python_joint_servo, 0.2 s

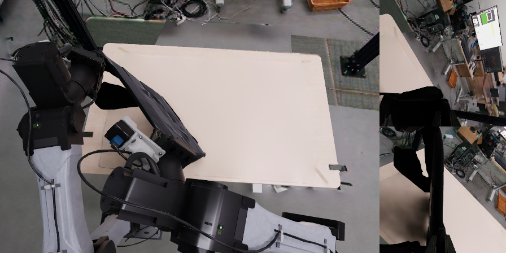R joints 79 101 130 -80 47 9, 195 114 432, 80 29 -53, 55 -70 46, 9. L joints 13 76 90 -41 13 -62, 388 281 417, 90 -3 -43, 39 -38 84, 9. Camera 56 45 880, 34 1 -94, 6 -100 1
right.servo_j([1.371, 1.760, 2.273, -1.389, 0.812, 0.150])
right.gripper.move(0.009)
left.servo_j([0.230, 1.321, 1.574, -0.714, 0.235, -1.082])
left.gripper.move(0.009)

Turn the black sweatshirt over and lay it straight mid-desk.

right.servo_j([1.393, 1.781, 2.286, -1.389, 0.820, 0.133])
right.gripper.move(0.000)
left.servo_j([0.247, 1.317, 1.585, -0.695, 0.236, -1.046])
left.gripper.move(0.000)
